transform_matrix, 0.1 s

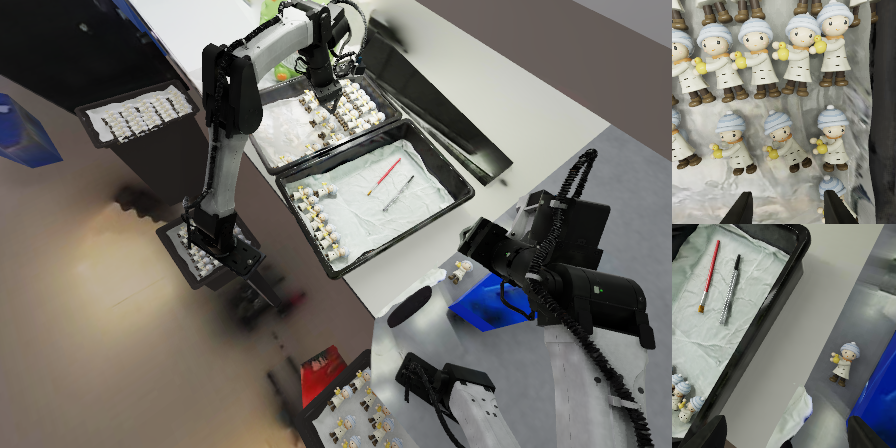R 237 -207 226, 51 30 -81, 10 -95 -29, 70. L 464 284 142, 16 -9 -98, -55 -83 -1, 40. Camera -84 -90 721, 38 24 -90, 54 -84 0
right matrix: 0.856 0.103 0.507 0.237 -0.063 -0.952 0.300 -0.207 0.513 -0.289 -0.808 0.226; gripper: 0.070
left matrix: 0.820 -0.551 0.157 0.464 -0.543 -0.835 -0.094 0.284 0.182 -0.008 -0.983 0.142; gripper: 0.040

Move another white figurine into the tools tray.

right matrix: 0.856 0.105 0.506 0.237 -0.061 -0.952 0.301 -0.207 0.513 -0.288 -0.808 0.226
left matrix: 0.798 -0.588 0.129 0.423 -0.592 -0.806 -0.015 0.258 0.113 -0.064 -0.991 0.153; gripper: 0.042
